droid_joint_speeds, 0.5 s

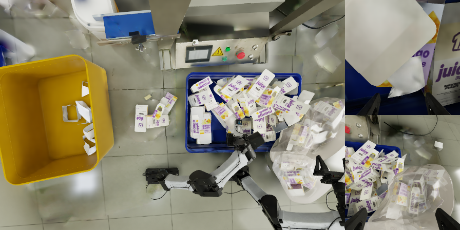R joints -66 89 123 -88 -37 -55, 218 -459 415, 75 -18 -64, -6 -98 20, 95. L joints -60 131 110 -61 3 -58, 238 -200 67, 4 -17 -99, -4 -99 16, 63. Camera 476 221 1063, -11 -6 -99, 0 -100 6

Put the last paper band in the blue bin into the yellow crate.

[0.00, 0.00, 0.00, 0.00, 0.00, 0.00, 0.00, 0.00, 0.01, -0.07, 0.08, 0.00, 0.00, 0.32]
